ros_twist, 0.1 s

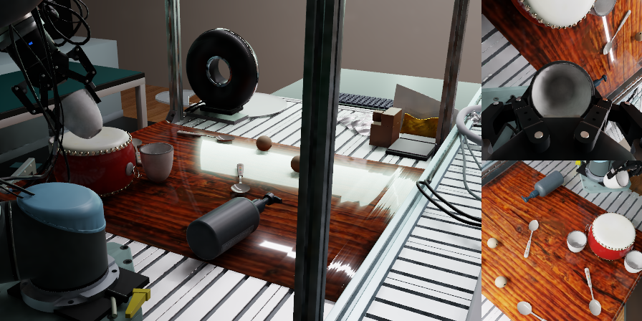R 200 152 213, 26 -43 -86, 77 -45 46, 76. Camera -516 -587 507, 81 45 -37, 49 -87 0

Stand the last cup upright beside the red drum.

twist: {linear: {x: 0.003, y: 0.001, z: -0.002}, angular: {x: -0.01, y: 0.02, z: 0.02}}
gripper: {position: 0.035}
